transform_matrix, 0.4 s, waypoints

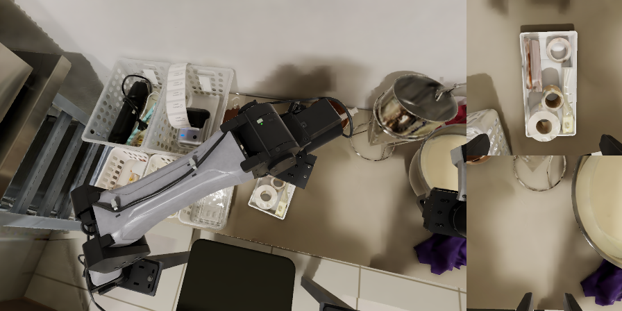R 273 -336 203, 41 0 -91, 0 -100 0, 26. L 316 -50 170, 25 -8 -96, -24 -97 2, 91. Camera 140 -34 671, 33 16 -93, 20 -98 -10
right matrix: 0.912 0.001 0.411 0.273 0.002 -1.000 -0.003 -0.336 0.411 0.003 -0.912 0.203; gripper: 0.026
left matrix: 0.936 -0.243 0.253 0.316 -0.230 -0.970 -0.080 -0.050 0.265 0.016 -0.964 0.170; gripper: 0.091

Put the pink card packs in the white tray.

done
